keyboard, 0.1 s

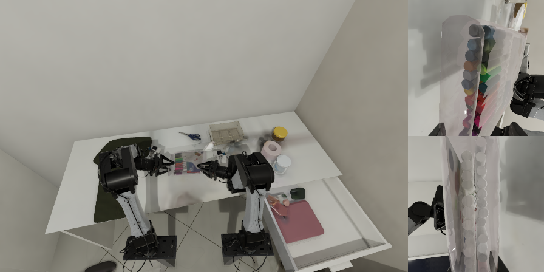R -5 799 456, -95 13 29, 13 99 -2, 26. L -159 799 460, 89 43 17, 41 -90 12, 59. Camera 883, 1 77 64, 100 -2 0

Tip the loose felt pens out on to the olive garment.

R> x26 L> a1 r2
